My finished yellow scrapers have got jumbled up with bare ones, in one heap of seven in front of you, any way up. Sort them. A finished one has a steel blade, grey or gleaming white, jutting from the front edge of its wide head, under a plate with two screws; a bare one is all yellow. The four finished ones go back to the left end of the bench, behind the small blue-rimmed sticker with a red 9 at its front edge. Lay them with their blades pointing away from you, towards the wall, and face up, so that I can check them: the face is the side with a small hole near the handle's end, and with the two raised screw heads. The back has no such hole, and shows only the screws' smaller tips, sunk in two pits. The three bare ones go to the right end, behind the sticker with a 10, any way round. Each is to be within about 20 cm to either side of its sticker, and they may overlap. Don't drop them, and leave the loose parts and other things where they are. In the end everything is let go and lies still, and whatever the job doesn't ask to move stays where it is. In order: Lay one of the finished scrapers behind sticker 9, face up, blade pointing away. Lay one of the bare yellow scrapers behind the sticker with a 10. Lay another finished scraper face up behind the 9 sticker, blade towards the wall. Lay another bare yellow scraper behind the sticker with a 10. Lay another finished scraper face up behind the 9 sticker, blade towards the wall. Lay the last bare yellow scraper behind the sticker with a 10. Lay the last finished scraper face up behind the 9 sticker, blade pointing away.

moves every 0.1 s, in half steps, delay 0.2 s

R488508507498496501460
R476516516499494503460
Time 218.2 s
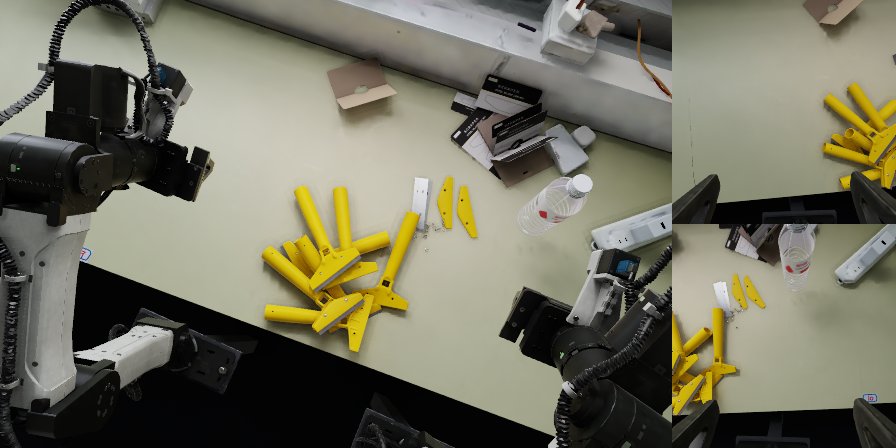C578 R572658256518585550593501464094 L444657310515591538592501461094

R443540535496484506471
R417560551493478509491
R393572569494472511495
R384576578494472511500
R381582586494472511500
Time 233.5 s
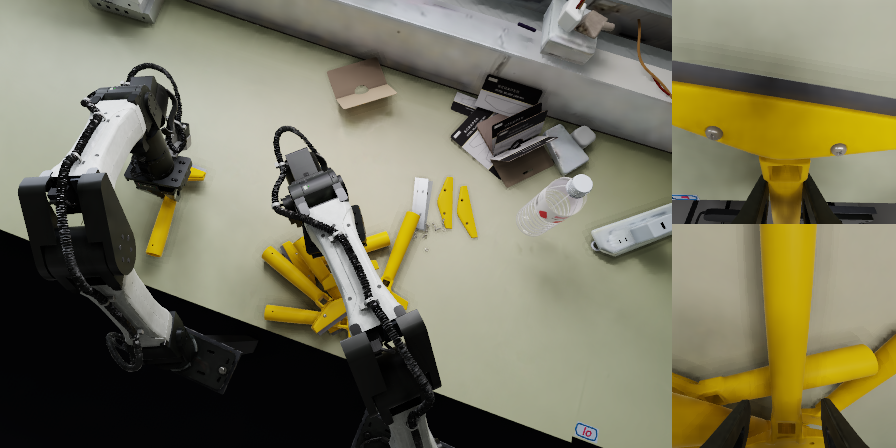C578 R505723291518598502596482522050 L418725314491595468598502480024

R494524530510500505500 L499514515504500505490
R496522523508500503500 L498514511
R497520520505500502500 L499514509
R496516519 L499514509
R496516519 L500512506501498504528
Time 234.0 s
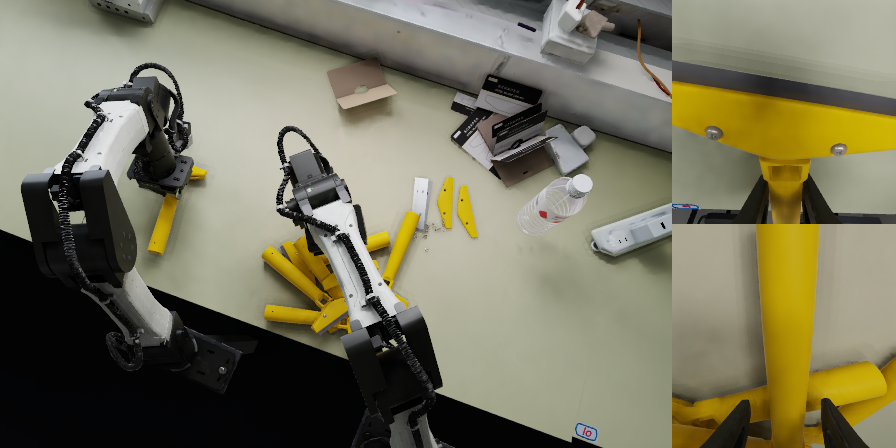C578 R505726293517598505596482521050 L418727316490595471598504479024

R496516519 L500506504501498502528
R498516516503500503483 L500492504503498501523
R500516511501500502483 L500482504
R500502506500500500460 L500454506
R499484503500498500467 L502428510
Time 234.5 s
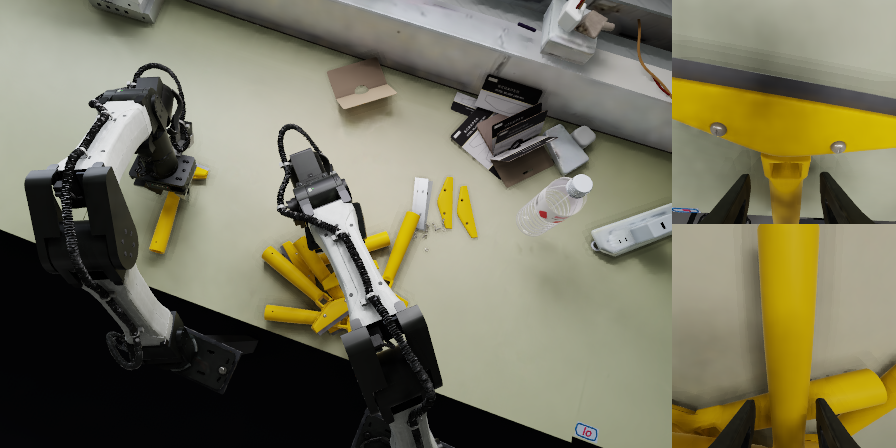C578 R504726294516598507596483520038 L418728317489595471598505479050

R498444501500498500478 L503400514
R498412501500498500478 L504382511
R508380493499500503478 L506394498
R522366479496504501490 L505410490
R567382446493510505490 L504436481
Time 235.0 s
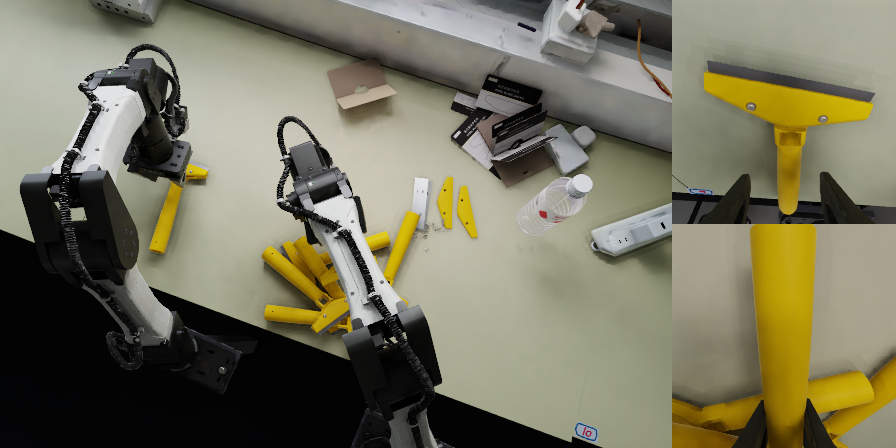C578 R504722297515598510596483520023 L418718321489596473598506480050

R606394425495516510490 L504448483
R625412413499520513490 L504458488
R620426417501520515490 L502460493
R579446438503510514490 L500460496
R543462456504504511490 L501460497
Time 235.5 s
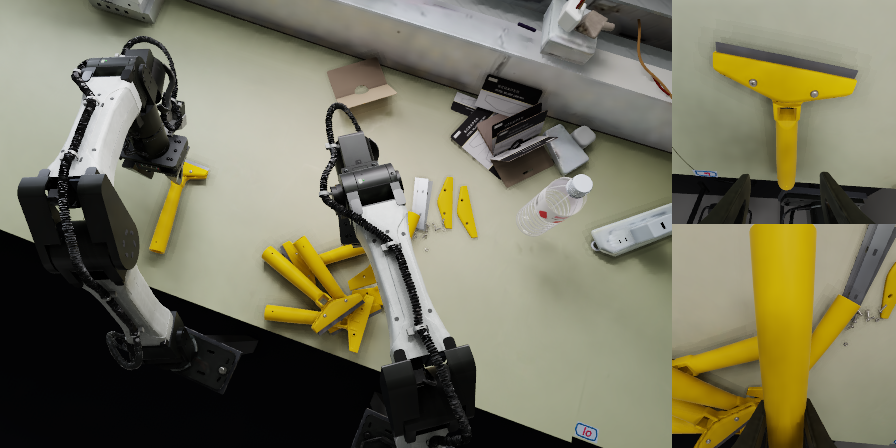C578 R521707291513599506599486509023 L419714320489595469598505480050

R509472473504498509490 L501464497
R494472483505496509490 L501474497
R490468491508496505490 L501488497
R488468492508496505490
R490468491508498505490 L500506500
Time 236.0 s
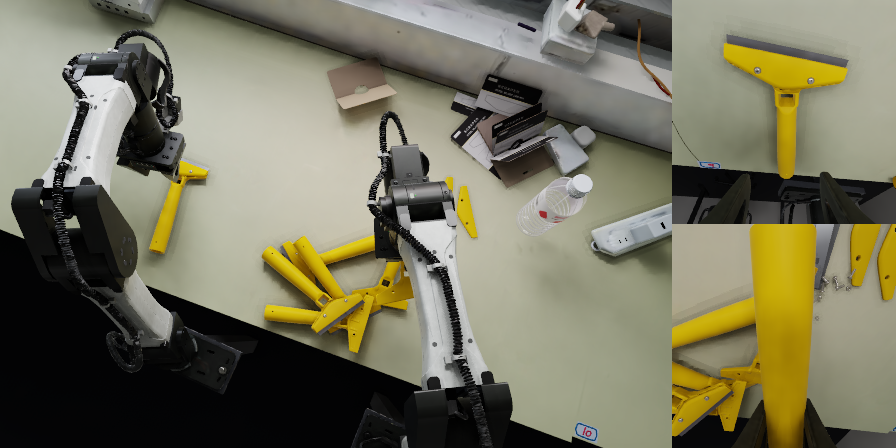C578 R531706284510599504599490505023 L419708320489595472598506480050

R490468491508498505490 L501506502
R493470492508498503490 L501506502
R493480494 L501506502
R498494494 L501506502
R499504496 L501506502
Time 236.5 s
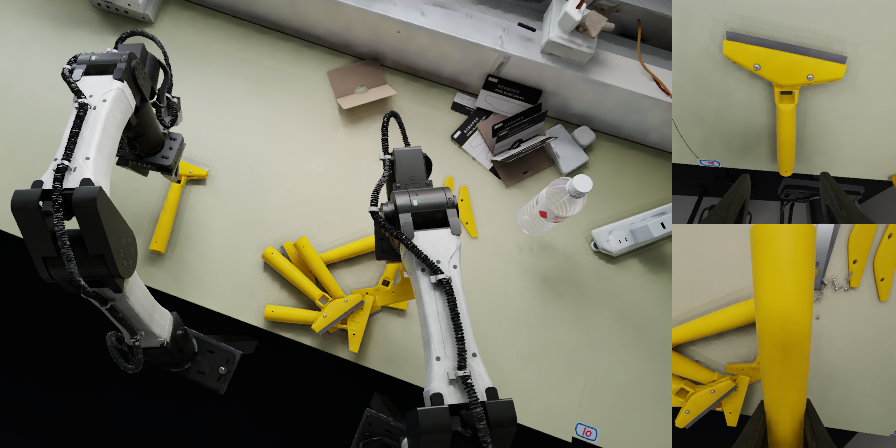C578 R530702284508599508600492505023 L419708319489595472598506480050

R499504496 L501506502
R500504496 L501504502
R500504496 L501504502
R500504496 L499504503
R500504496 L499504503
R500504496 L499504503
R499504496 L499504503
R499504498 L499504503
L501504502
L501504502
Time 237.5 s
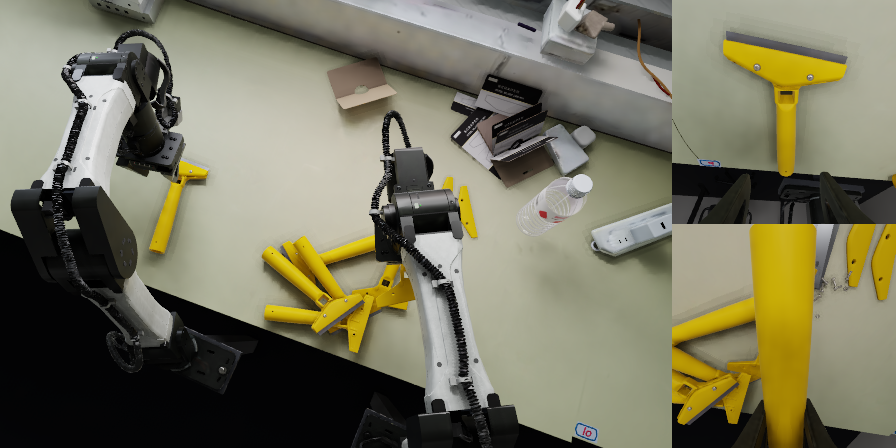C578 R530701284508599508600492505023 L419708319489595472598506480050

L501504502
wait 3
R515506494500502500490 L508504493499508498500
R527510487501504502490 L517504487499518496500
R567518472504512505490 L541504467501542491500
R600516466514518508490 L561500453503562486500
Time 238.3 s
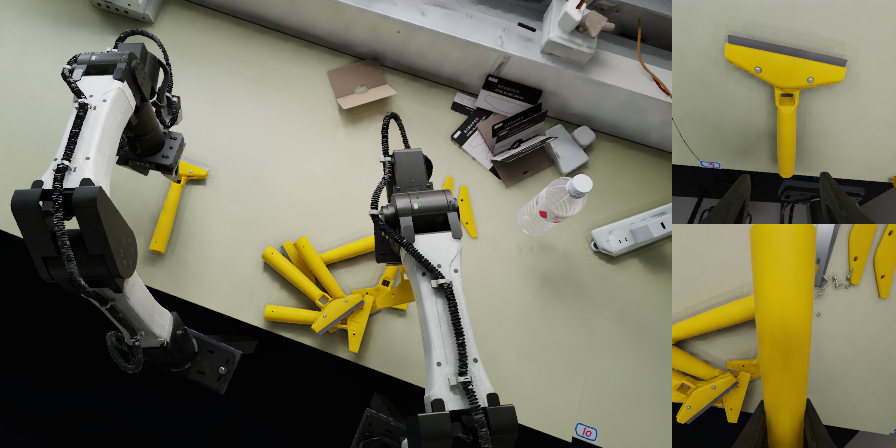C578 R530702282508600506599492506023 L419708320489595472598506479050

R637510460525522510490 L583490438509586479500
R651508464533522509490 L594478438517600472500
R653512469538518505490 L602480435518608468500
R654520471537516503490 L605486434515612466500
R656522472538514498490 L608492435511614468500
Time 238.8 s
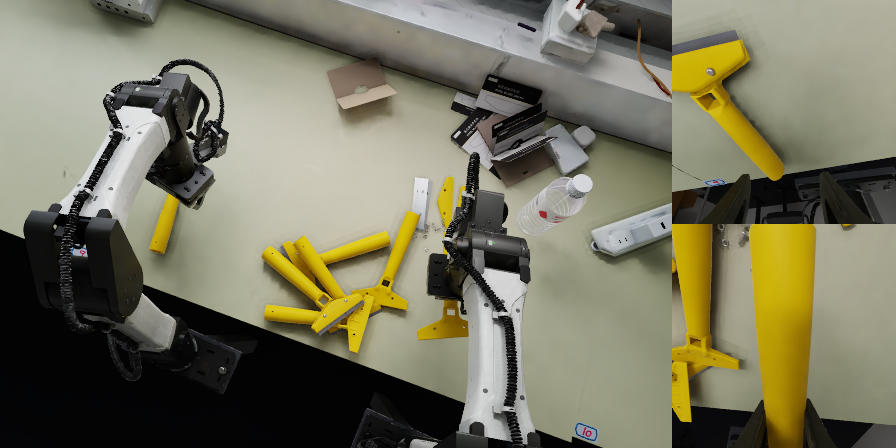C578 R553710267503600502599497489023 L433710308484596477579498439050

R661520473540512493490 L609496433511614466500
R654516477538510488490 L609494433509614467500
R645512483537506484490 L608494429509614467500
R613504499532502483490 L610494428508614465500
R586504508527498486490 L609494426506612466500
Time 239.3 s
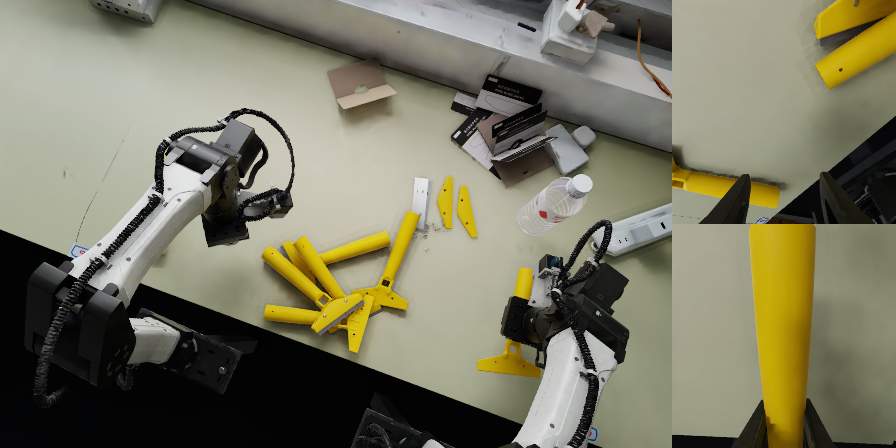C578 R583718252501599513596502471023 L455710292488599491517493402050

R551504517520496490490 L600494432505604468500
R531504520514494492490 L592494439503594469500
R521500522510496494490 L568494455503572473500
R520500520510498494490 L551492465502552478500
R520500518511498496490 L530492478500530483500
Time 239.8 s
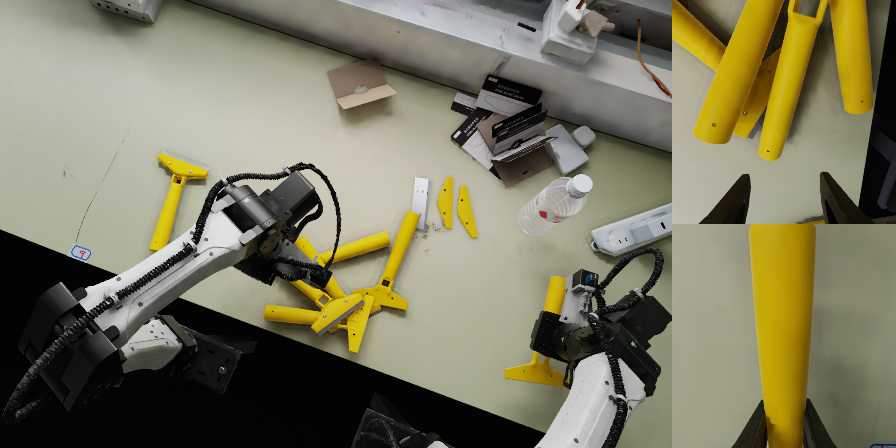C578 R594719250506598521595501470023 L474710277498600498450498413050

R520500518511500496490 L518490485499518485500
R516500515509500496490 L511490489498510488500
R512498510505502496490 L509490490498506490500
R508498505 L507490491498504490500
R505498502 L507490491498504490500
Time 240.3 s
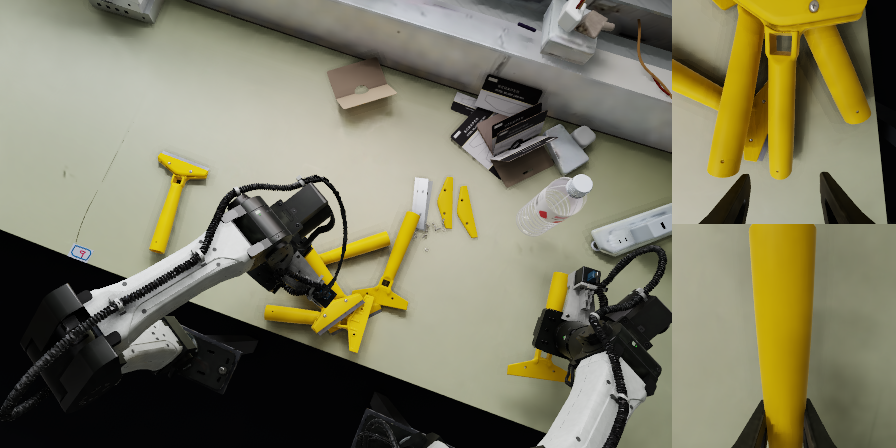C578 R595719252507597525596501471023 L478710275502600499437500422050

L507492491499504492500
L503494492500502494500
L502498495
hold
hold
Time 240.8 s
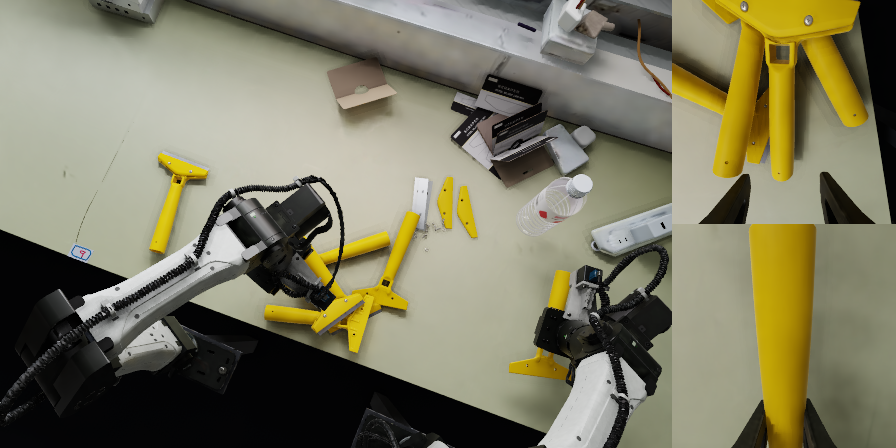C578 R596719252508596526596500471023 L478709274506600498436503423050

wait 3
R500516500 L501512497
R500536500 L502524495
R500560500 L506554489
R497578499501502497490 L513574489
R500566500 L515578494
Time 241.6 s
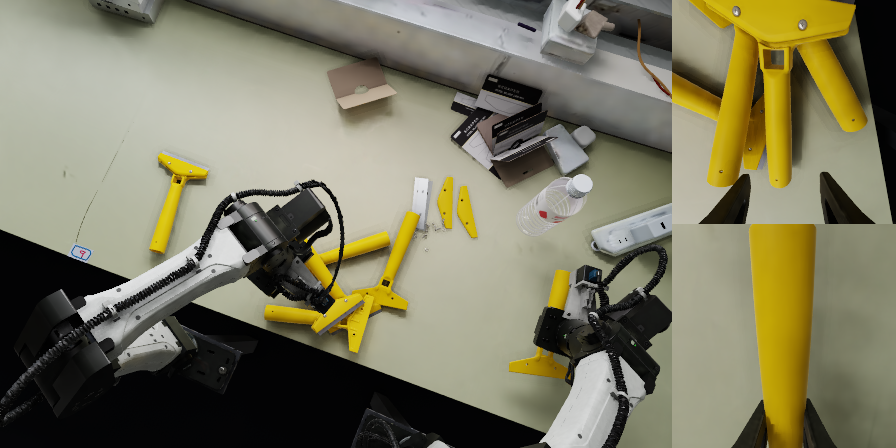C578 R596721253508596526596500471023 L478711272506600498434502425050

R504544505504502494490 L518570502501494497500
R510520509506502493490 L519554510501492497500
R509510507504502494490 L516540509501494497500
R501508504 L511528506
R497510499 L507520502
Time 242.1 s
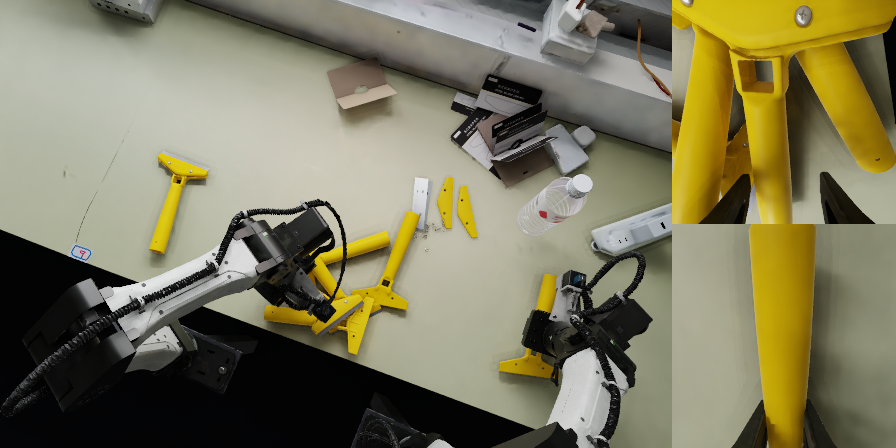C578 R596731252508596526596500471023 L479723270507600498434503425050

R495510498 L503514501
R494510496 L500514500497496503500
R494510496498502501528 L497514499496494506500
R497506499498500501528 L497514499496494506500
R499492498500500500523 L497512499497496503483
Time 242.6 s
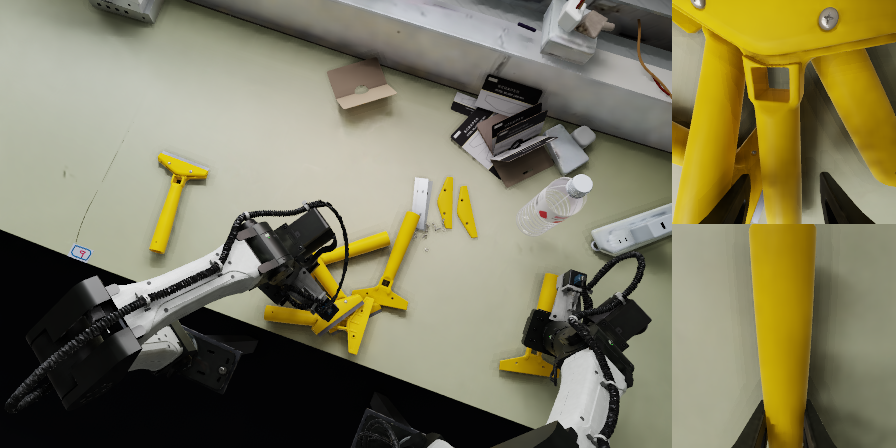C578 R596732252509596527595499470025 L481724271509600499434505425050

R499482496 L500506500498498501483
R498454494 L500490500500498500460
R495428493 L500478500500498500466
R496396491 L500444500501500502475
R498372490 L500410500501500502475
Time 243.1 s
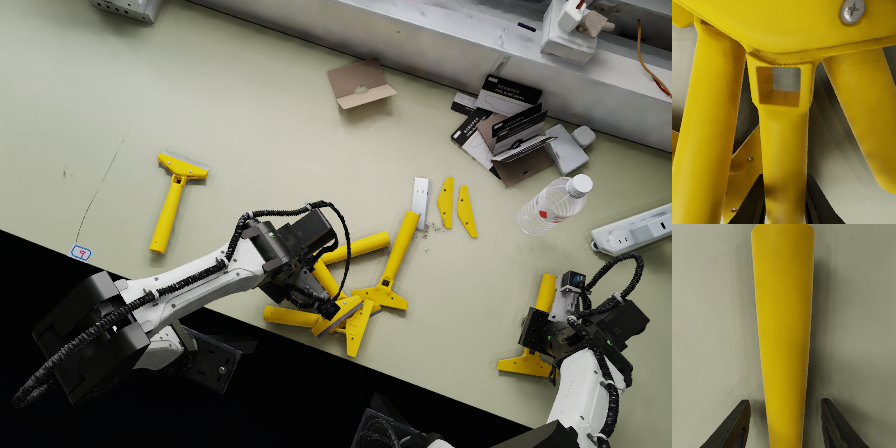C578 R596732252508596526595500470050 L481726271507600498436503424026

R495386487 L491378510502492499475
R489412483 L475362514502484499490
R484448480 L425384533502454506490
R485464482 L384412551501428513490
R491466488 L366444558500416517490
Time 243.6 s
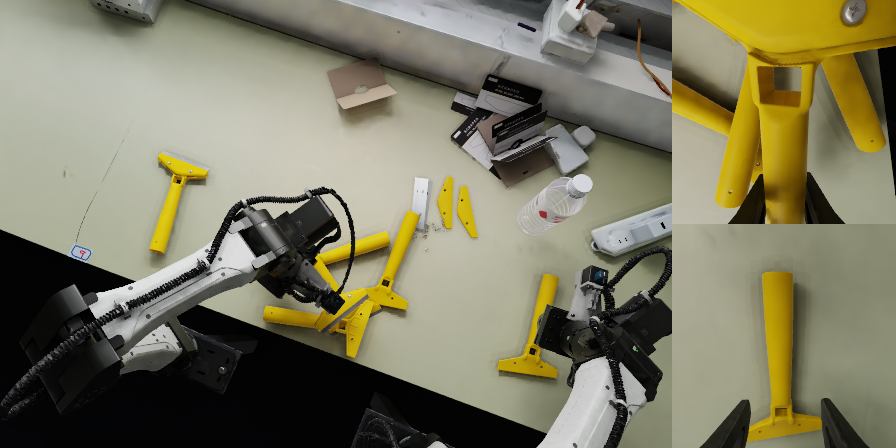C578 R597717252511595528595498469050 L482711273509600500439506421026

R495466493 L372456558502416516490
R498464494 L404464545505438513490
R500464496 L430466535507456512490
R501468497 L458468520507476508490
R499478498 L476470511509488507490
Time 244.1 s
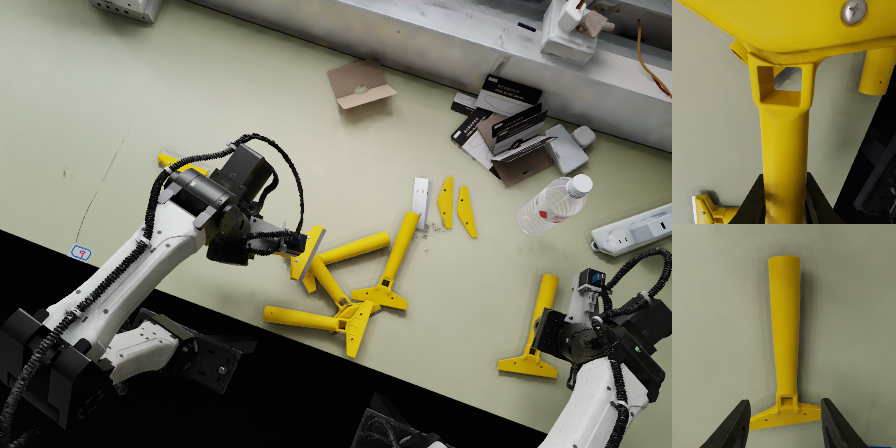C578 R595716251508596526595500469050 L462705286503600500485500401026

R497492499 L482472505508494505490
L483474506508496505490
L483474506508498505490
L483474506508500505490
L487476505508500503490
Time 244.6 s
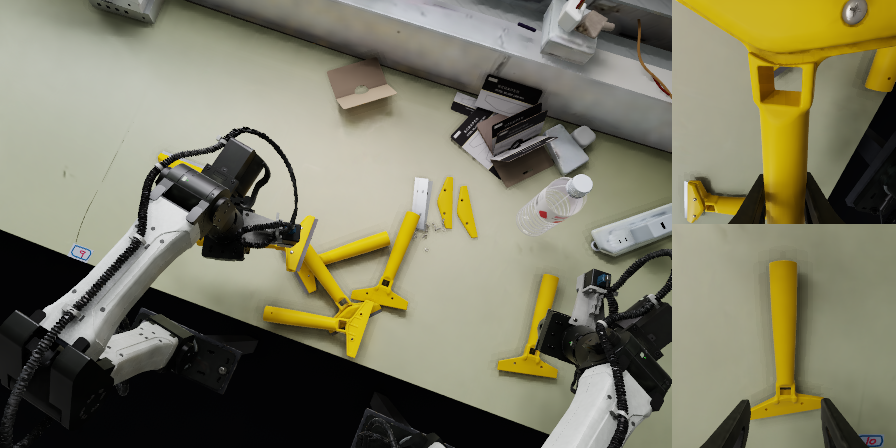C578 R595712250510596527595499470050 L460704287501600500492500400026

L491484504
L494494502
hold
hold
hold
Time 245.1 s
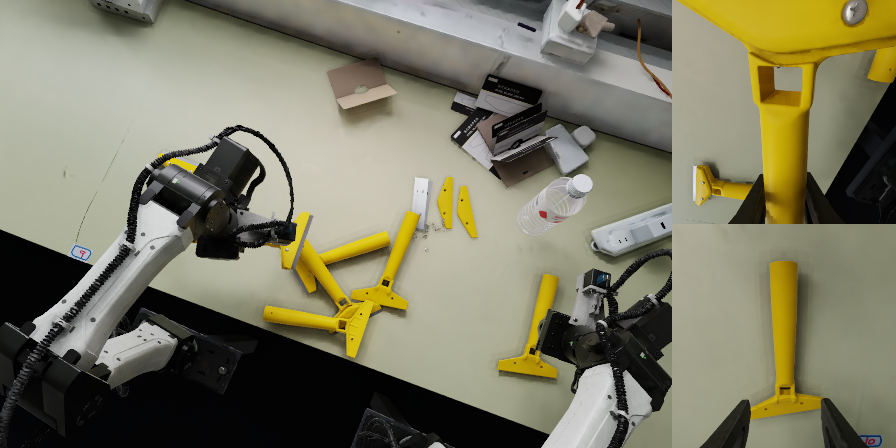C578 R595712250510596527595499470050 L458701287499600504492504400026

hold
R485504501498492501500 L490504508500492500490
R471504503496486501500 L480506516501484502490
R425508505493464503500 L450514536504462505490
R384510504490446506500 L426522552506442510490
R335516501482426509500 L397532572508418514490
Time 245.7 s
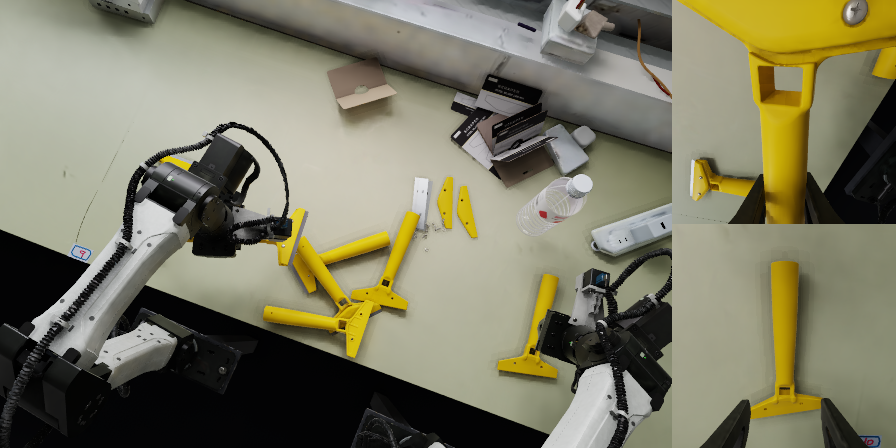C578 R595712251509596527596498473050 L455701289499600504497504400026

R315520492478416510500 L383542586509404518490
R306524486474410510500 L374548595510396520490
R308526479471410507500 L370548603515394522490
R314526477469412503500 L369540610520392524490
R320526472468414501500 L368538613523390526490
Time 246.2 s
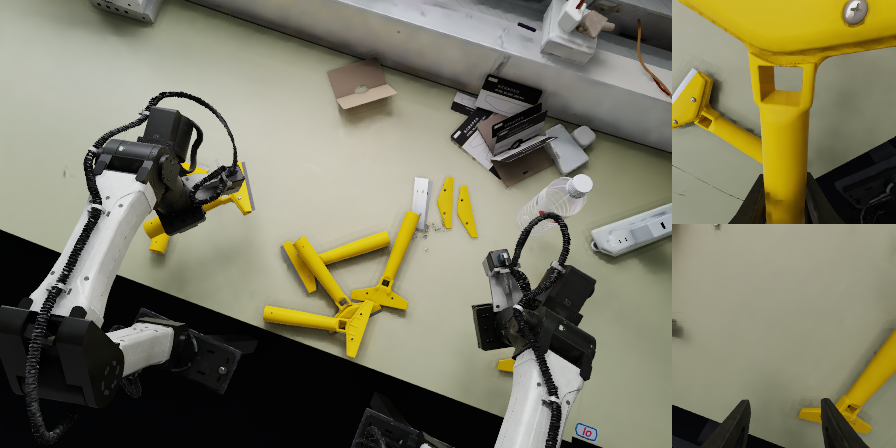C578 R563713258494597522597500524050 L432706302487599501550507414026

R328526470468416495500 L377536605522398524490
R336530469467416491500 L386536593520406524490
R341530477467416487500 L416528571516428520490
R347526486470418484500 L439522553513446517490
R365522488476424481500 L467516532509466512490
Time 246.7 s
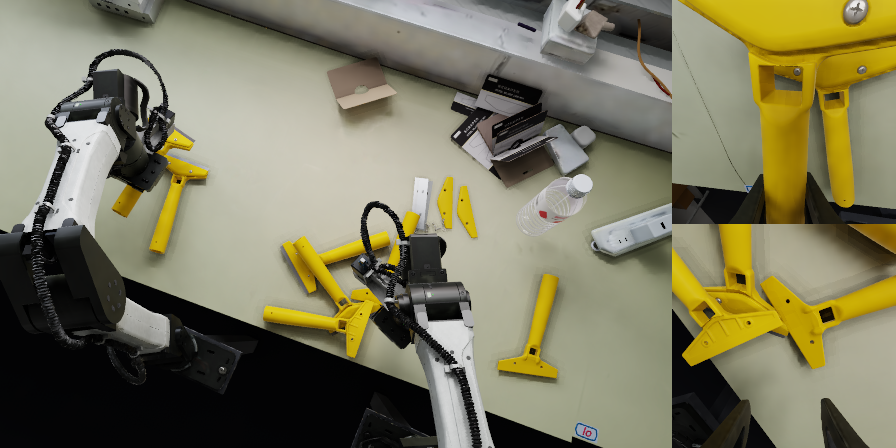C578 R521715259484599502563508577050 L407712320475597496590521461026

R379520486478428481500 L483514522507480508490
R423520482480446480500 L490516514505488507490
R458518480484460480500 L490516514504492505490
R497516475486478480500 L492516514504494505490
R517514476487488482500 L492516514504496505490
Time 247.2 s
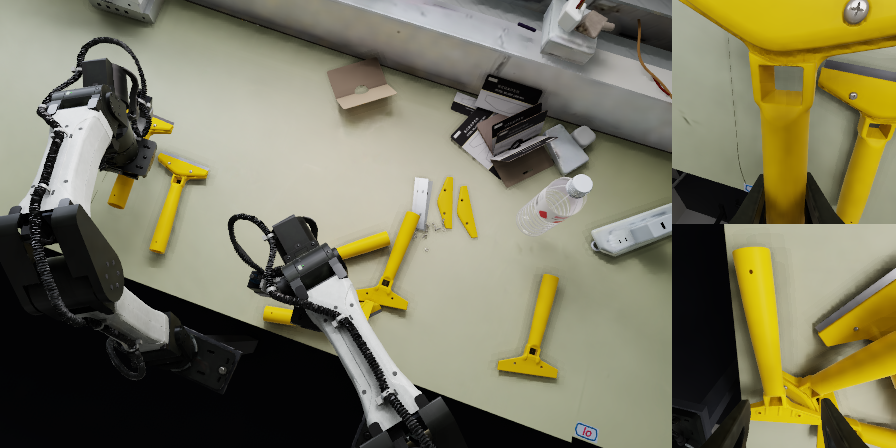C578 R488718261490599488520514597050 L402713324472596495594526477026

R523514481489494483500 L494514511
R523516481489496483500 L496512506
R523518481489496483500 L498508501
R523518481490496485500 L501506497
R518514485491496486500 L502506495
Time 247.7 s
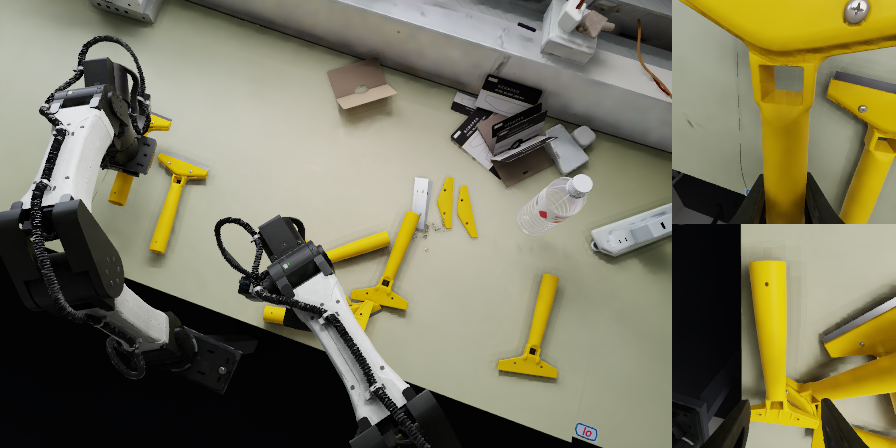C578 R486718260493599486515515598050 L401714326470595496594529480026

R512508487495498491500 L502506493
R507504491496498495500 L503506492
R502502495 L502506493
R500502496 L502504495
hold
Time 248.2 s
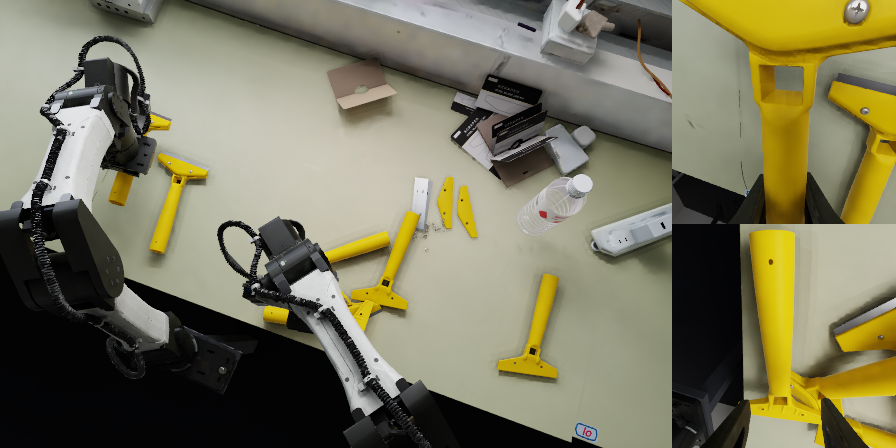C578 R489720259499598482514518597050 L401714326470595496594529480026

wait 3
R499516492 L500510500499500496490
R497532486499500503500 L500522500
R497554482 L500546500501502491490
R491568488505502507500 L499564498503502486490
R485560501508502510500 L501562502506502483490
R480548510511504511500 L502552512509504484490
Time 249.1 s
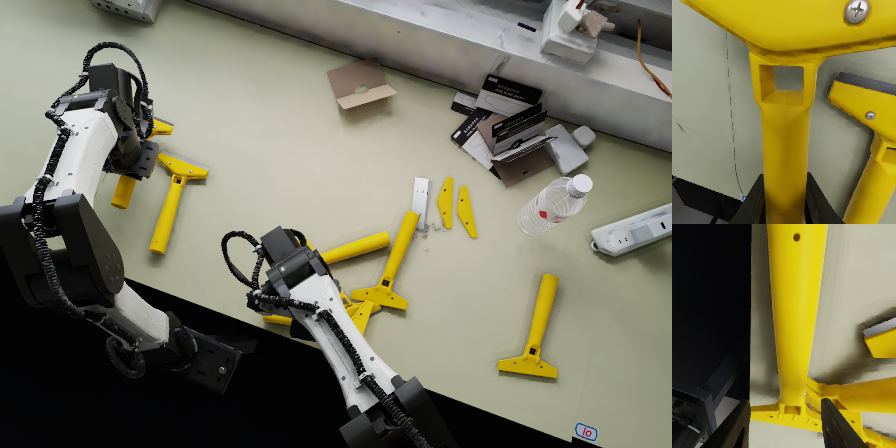C578 R491725254502598478513522597050 L400719324470595494594528480026

R477528519511504511500 L507534519510504486490
R479516517510504509500 L510522520510504488490
R482510513507506508500 L508512516508504488490
R485510510505506507500 L509506512507504491490
R486508509505506507500 L507504508505504492490
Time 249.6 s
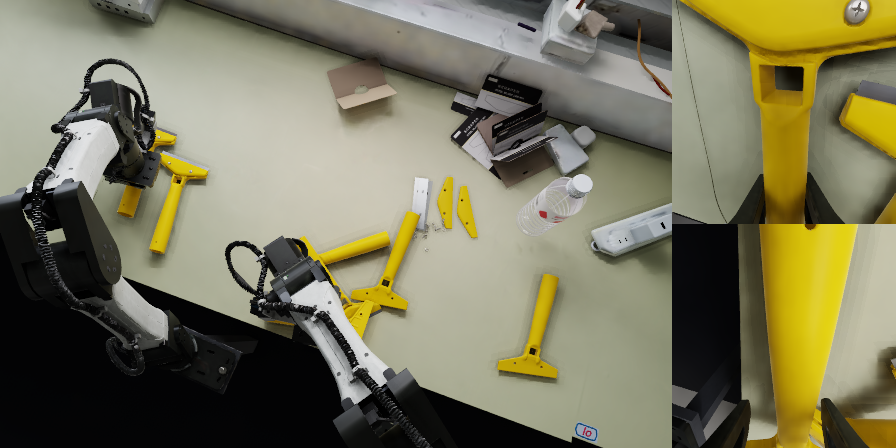C578 R490731253501598480512520597050 L399728324475597495595524481026

R488508509505506507500 L508504505503504492490
R490508506502506506483 L508504505503502492490
R491506504502504506484 L508504505501502491490
R493490503500504504460 L508504503502502493525
R496478500499502503466 L508504503502502493525
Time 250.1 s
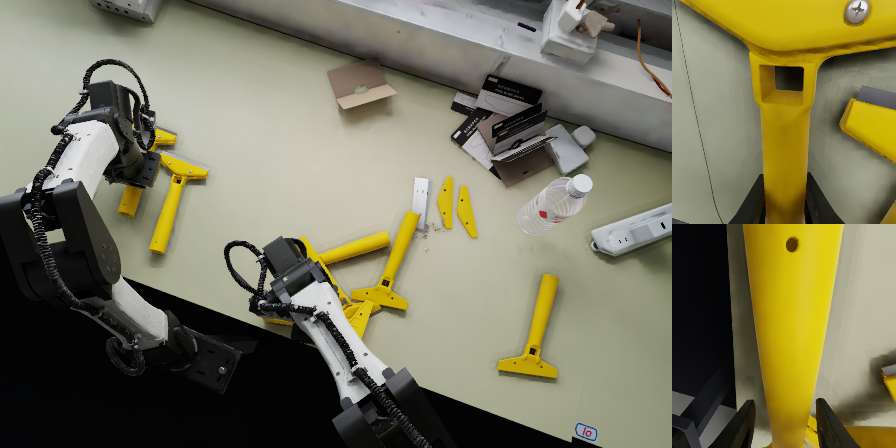C578 R489732254499598482513518598038 L399728324476597496595523481026

R497442499499502503478 L510492503500502496522
R497410499499500503478 L506482500
R509376501501504502478 L504454499
R524354495501508502490 L506428498
R576364490501524502490 L506396500
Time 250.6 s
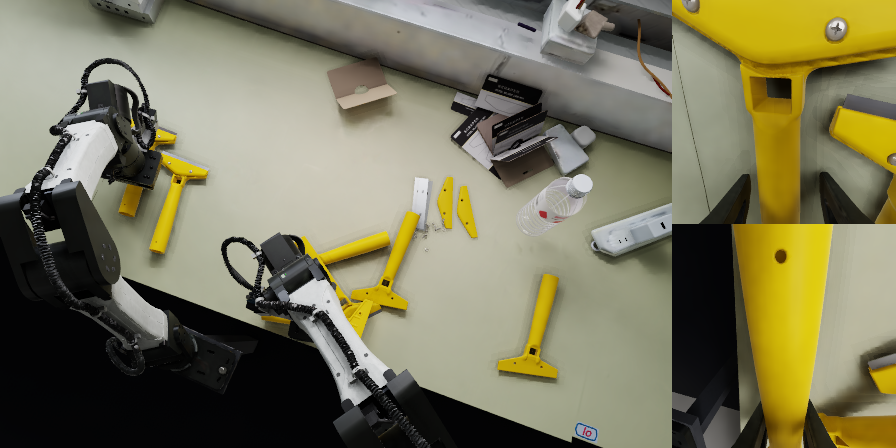C578 R488728256499598482514518597024 L400728325479598498596520480050

R623386485500540500490 L506374500
R648418484499546498490 L507382495
R643442477499544498490 L508402488
R605462473497528497490 L509434484
R574472474497516499490 L509454484
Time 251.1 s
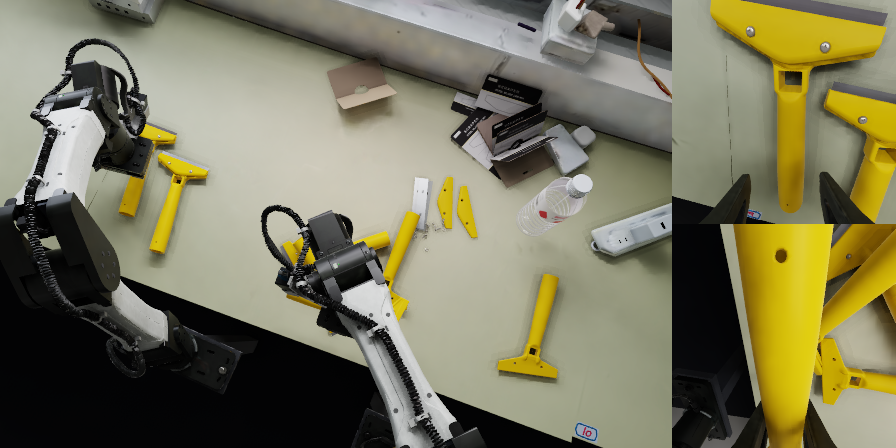C578 R504710259493599487535515593024 L400716327479598498596520480050

R541476478 L507460491
R524478478 L505460496
R514476480499494498490 L504460500505498502500
R512476480501494497490 L503462501506498504500
R511480483 L500472500505498502500
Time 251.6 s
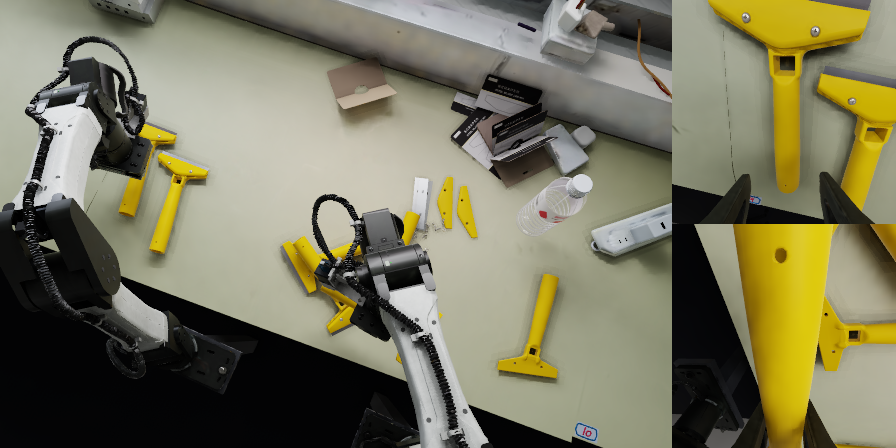C578 R515708258491599487546516587024 L401713325480598495596519479050

R509486490 L499486498
R509496496
R507500502 L497504499
R503502503 L496504501
R500502504 L496504501
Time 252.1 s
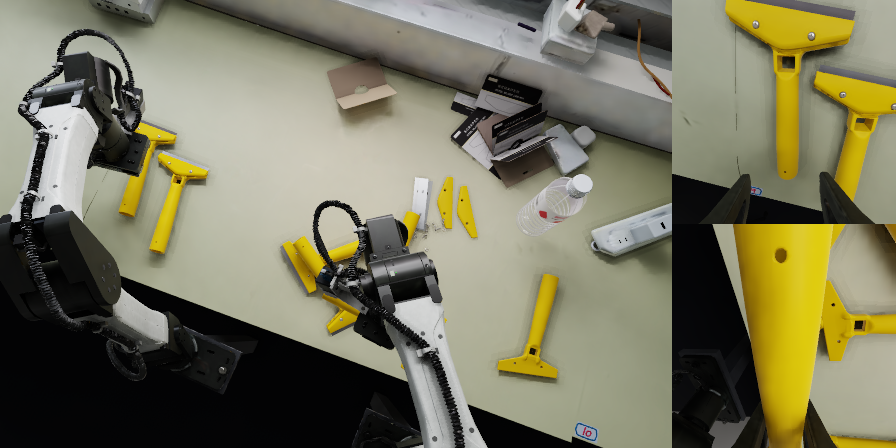C578 R516705255492599487544516588024 L402708325479598498596520480050

R500502504 L496504501
R498502505 L496504501
R497502503 L498504501
R497502503 L499504503
R497502503 L499504503
R497502503 L498504501
R499502503 L499504503
R512504504501506502490 L511500496498506501500
R527506504501512502490 L524498489498514501500
R569512506503528501490 L557490470496534500500
R600518504504542500490 L588482449495552498500
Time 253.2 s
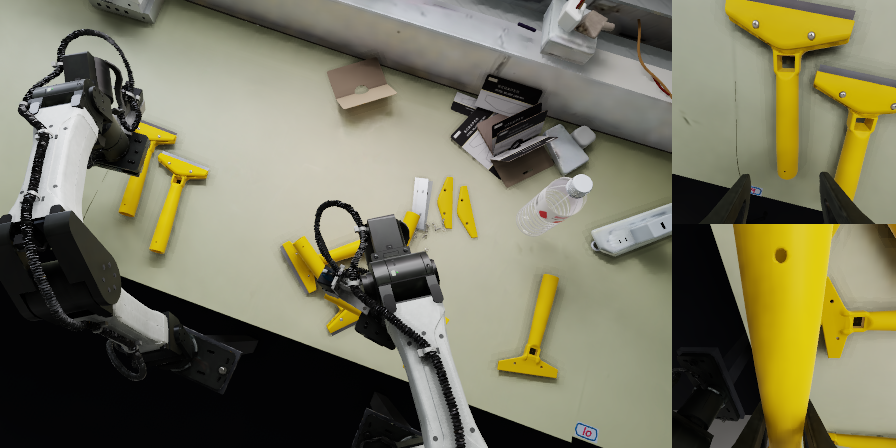C578 R518705256492599487545515588024 L402708325479598498596520480050

R635524506508554499490 L618476429493580498500
R652522512514558497490 L634474419490596497500
R663522517518560495490 L637484411487608499500
R665524518519560493490 L634494408482614498500
R666530520514560492490 L627504406480614499500
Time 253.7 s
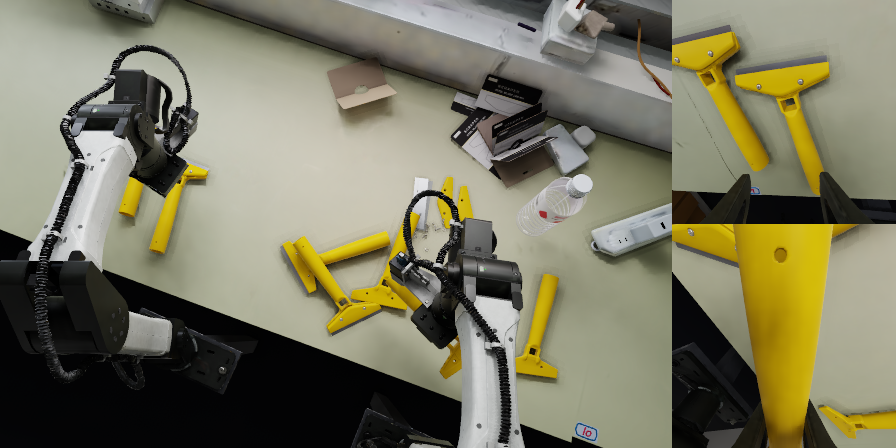C578 R543709255488599489575516565023 L423704316479598506579520443050

R668534524512560491490 L623506408478614500500
R675532532512562491490 L621508409478616500500
R680526534515564488490 L621510409479616502500
R684524532514568486490 L620512405479614502500
R682526529512570487490 L620514405480614503500
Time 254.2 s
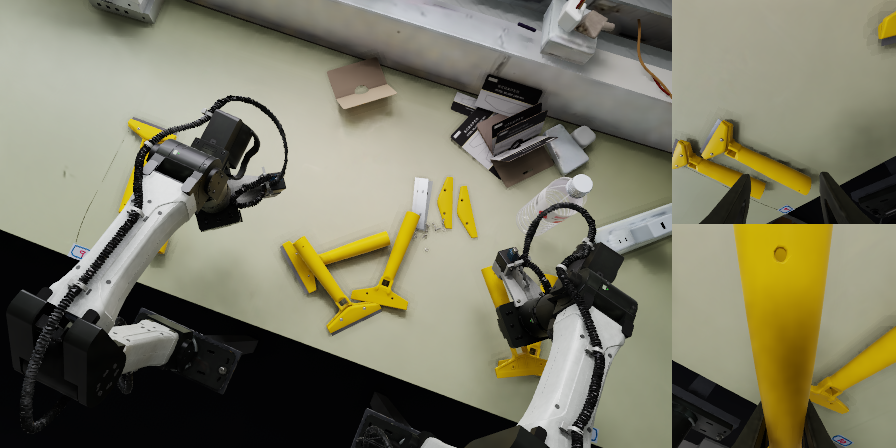C578 R578714254488599499596512526023 L453703301485598513518516403050

R669526527510568488490 L621520402480614503500
R655526524508564488490 L626524405481612505500
R615520520507550491490 L622530417481600507500
R584514517505538492490 L617528430484586504500
R547510512504524494490 L586524450487562501500
